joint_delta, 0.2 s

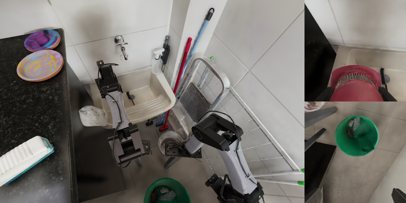R joints -143 86 52 -56 8 -91, -202 -279 267, -8 11 -99, -79 -61 -1, 91. L joints 24 63 51 -23 -9 -3, 306 321 436, 67 48 -57, 55 -83 -6, 58. Camera -182 39 1055, 51 1 -86, 6 -100 2

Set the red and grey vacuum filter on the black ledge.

R500500500500500500501 L488444597418465477494
